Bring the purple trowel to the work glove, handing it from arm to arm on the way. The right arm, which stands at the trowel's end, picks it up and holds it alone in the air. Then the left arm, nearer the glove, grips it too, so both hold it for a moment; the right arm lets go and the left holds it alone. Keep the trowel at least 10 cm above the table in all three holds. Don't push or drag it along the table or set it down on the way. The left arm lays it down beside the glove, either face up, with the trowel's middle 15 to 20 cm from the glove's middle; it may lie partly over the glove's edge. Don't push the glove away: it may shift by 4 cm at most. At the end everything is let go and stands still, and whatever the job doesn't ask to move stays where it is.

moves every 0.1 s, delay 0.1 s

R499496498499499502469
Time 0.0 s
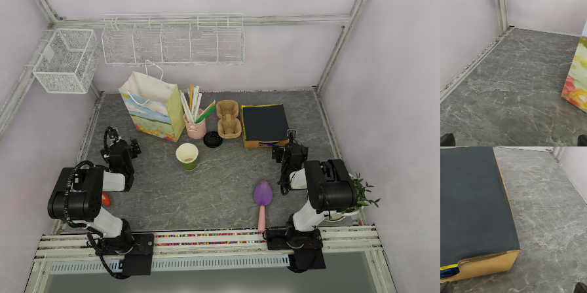C558 R574724390524544586597485481092 L394713388458531585591508542092

R498491496498498503469
R493481488496496507483
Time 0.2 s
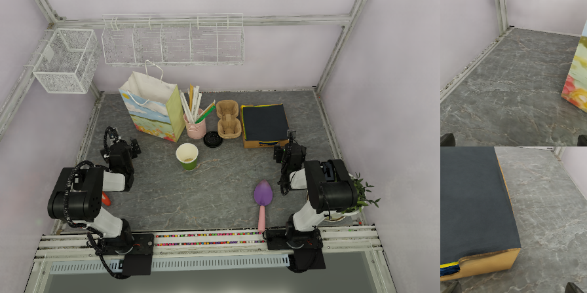C558 R574725389523547585597485482062 L394713388458531585591508542092

R490472481495495511500
R486472471491495515500
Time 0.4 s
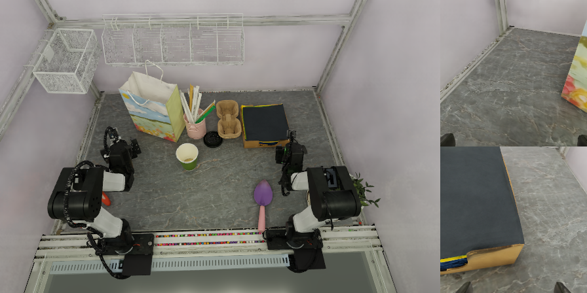C558 R572720386519547586598488485061 L394713388458531585591508542092

R483480465487494517500
R478489458481493519500
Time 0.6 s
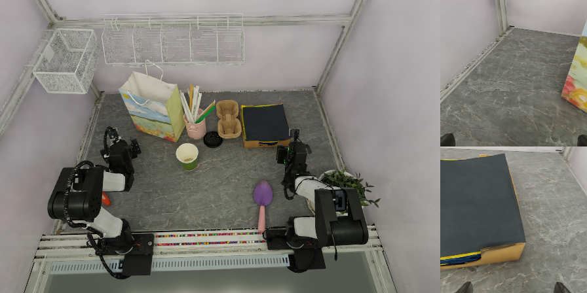C558 R570714382512550586599495489061 L394713388458531585591508542092

R476495453477493519500
R473498445472494519500
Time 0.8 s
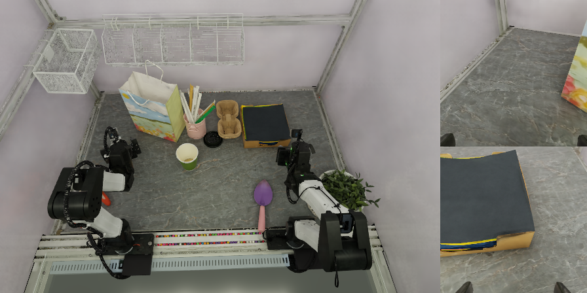C558 R566711376504557582600503493061 L394713388458531585591508542092

R470498440470494519500
R466499432466495516500
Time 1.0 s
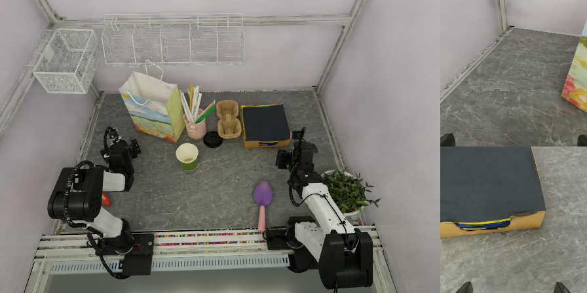C558 R563709369498566575599510494061 L394713388458531585591508542092

R462500425464496514500
R462501419463499508500
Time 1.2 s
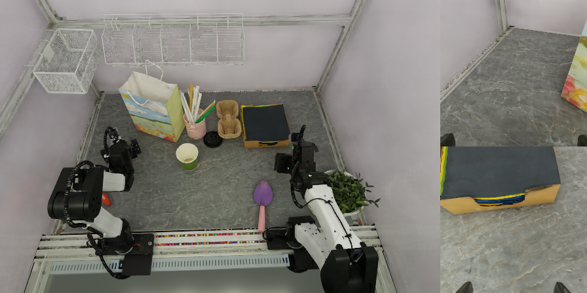C558 R556708360489576564599517497061 L394713388458531585591508542092

R466502415463503504500
R474503417468507497500
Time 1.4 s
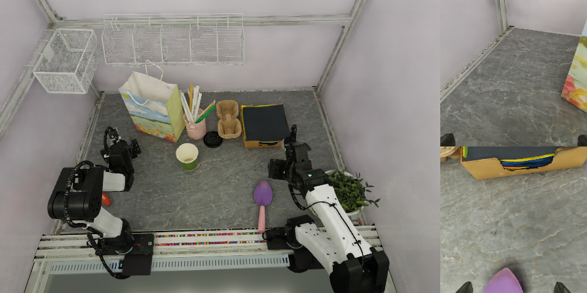C558 R547707348482585550598521500061 L394713388458531585591508542092

R484503423473511492500
R492504433479515488500
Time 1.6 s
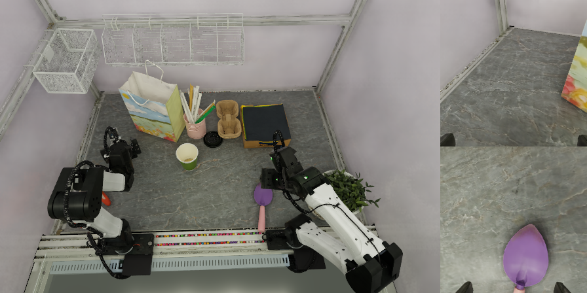C558 R540707335482591536598519501061 L394713388458531585591508542092

R497502443485517486500
R499503454490518486500
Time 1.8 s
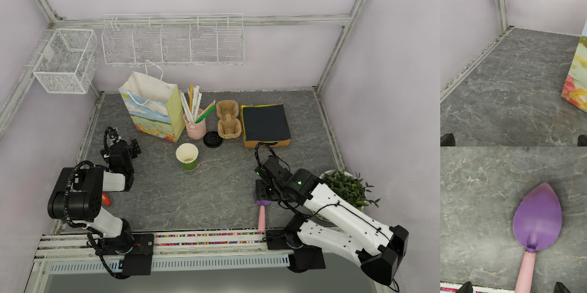C558 R536708325487596527599513500061 L394713388458531585591508542092

R501503462495518487500
R505503476499517490500
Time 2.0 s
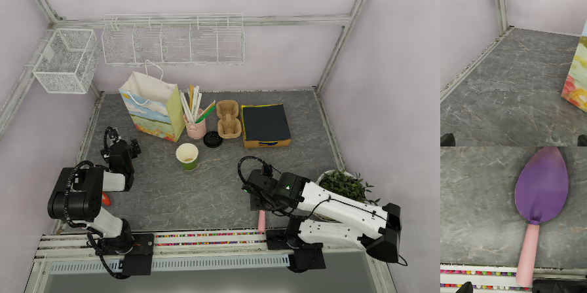C558 R534711317496598521600505496061 L394713388458531585591508542092

R507502487502515493500
R509498497503512496500
